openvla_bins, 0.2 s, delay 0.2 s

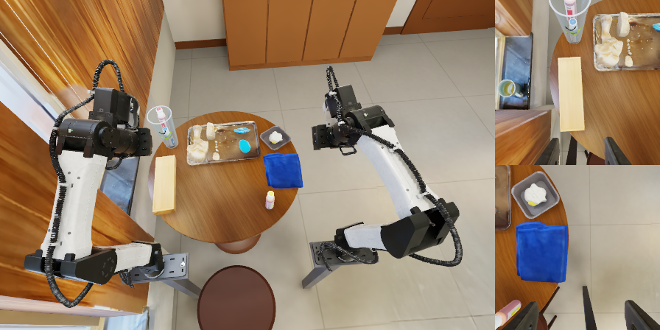R 244 -76 810, -2 7 100, 100 -7 2, 69. L -291 -54 719, -3 0 100, 100 -8 3, 36. Camera 900, -3 -53 -85

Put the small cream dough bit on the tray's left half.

128 128 128 128 128 128 188 128 128 128 128 128 128 100
